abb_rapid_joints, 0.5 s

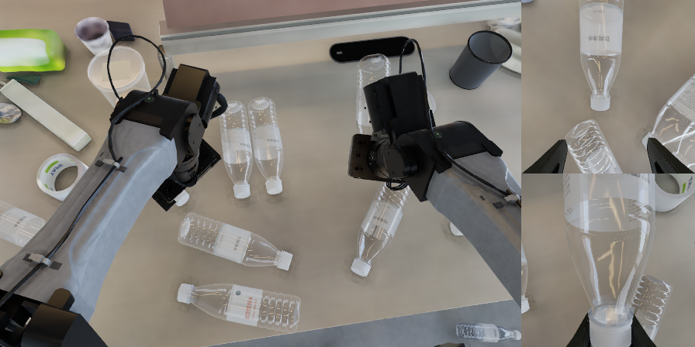R joints 6 86 65 -46 10 20, 348 -218 133, 41 -13 -90, -27 -96 1, 30. L joints -23 109 92 -67 -12 -63, 366 112 119, 18 16 -97, 65 -76 -1, 74. Camera 101 10 700, 40 -6 -91, -14 -99 0
T_ROB_R: MoveAbsJ [6.4,86.1,65.3,-45.9,9.8,20.1], vmax, fine, tool0;
T_ROB_R: g_MoveTo 30.1;
T_ROB_L: MoveAbsJ [-23.4,109.1,92.1,-67.1,-12.4,-62.8], vmax, fine, tool0;
T_ROB_L: g_MoveTo 73.8;

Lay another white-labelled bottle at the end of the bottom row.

T_ROB_R: MoveAbsJ [21.3,94.1,62.9,-36.7,8.7,18.2], vmax, fine, tool0;
T_ROB_R: g_MoveTo 15.3;
T_ROB_L: MoveAbsJ [-23.2,109.6,86.8,-62.0,-13.6,-64.8], vmax, fine, tool0;
T_ROB_L: g_MoveTo 73.5;
